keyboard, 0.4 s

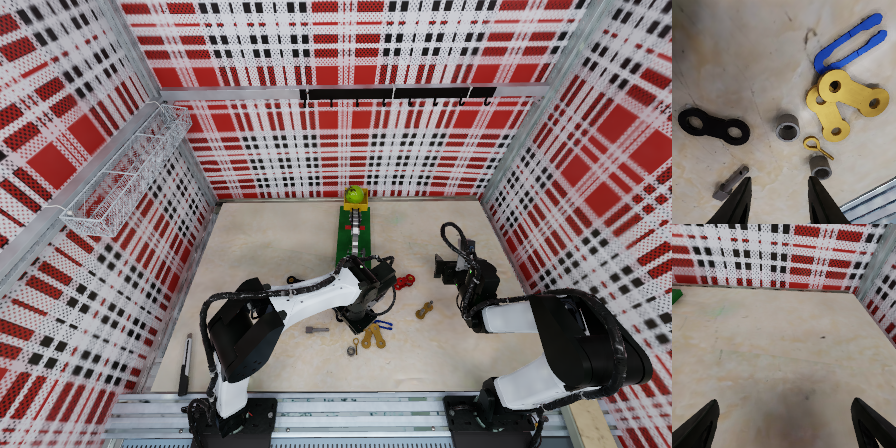R 363 707 447, 7 34 94, 100 -7 -5, 93. L 37 735 256, -2 100 0, 64 1 -77, 39. Camera 806, -1 77 64, 100 1 0

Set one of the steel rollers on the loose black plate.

L> d4 f15 w2 e2 x1
